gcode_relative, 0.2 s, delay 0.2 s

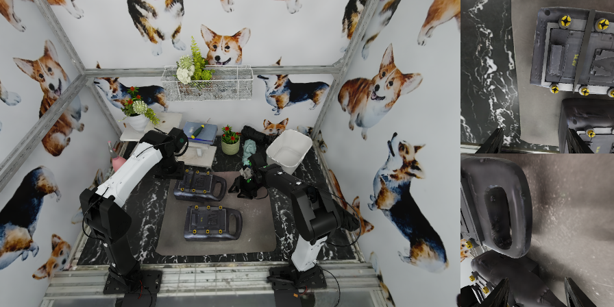R 319 -82 79, 5 66 -75, -8 -75 -66, 52. L 332 172 192, 12 11 -99, -4 -99 -11, 59. Camera -127 -58 880, 65 -1 -76, -2 -100 -1

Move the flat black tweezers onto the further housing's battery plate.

T1 G91 G1 X0.0 Y0.0 Z0.0 A0.0 B0.0 C0.0 S52.2
T2 G91 G1 X0.3 Y22.2 Z-1.1 A0.0 B0.3 C3.6 S60.1
